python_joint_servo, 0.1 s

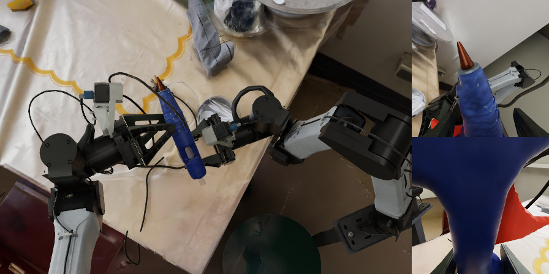R joints 35 117 42 75 -54 -6, 280 48 144, 3 100 0, 99 -3 11, 50. L joints -14 87 47 40 73 -54, 307 70 282, 6 -100 0, -59 -3 81, 70. Camera 42 103 1055, 27 -11 -96, -39 -92 0
right.servo_j([0.605, 2.036, 0.731, 1.306, -0.938, -0.111])
right.gripper.move(0.050)
left.servo_j([-0.242, 1.512, 0.825, 0.699, 1.276, -0.950])
left.gripper.move(0.070)

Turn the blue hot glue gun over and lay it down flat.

right.servo_j([0.603, 2.023, 0.729, 1.305, -0.946, -0.118])
right.gripper.move(0.006)
left.servo_j([-0.139, 1.396, 0.705, 0.673, 1.302, -0.948])
